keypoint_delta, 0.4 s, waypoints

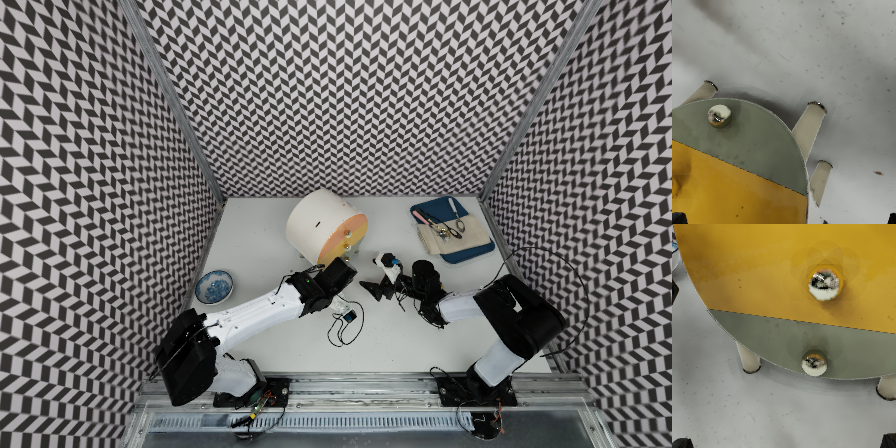R 98 780 429, -83 26 50, 52 1 85, 89. L -29 751 385, 8 78 62, -78 43 -45, 89. Camera 882, -1 78 63, 100 1 0

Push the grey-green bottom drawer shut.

done
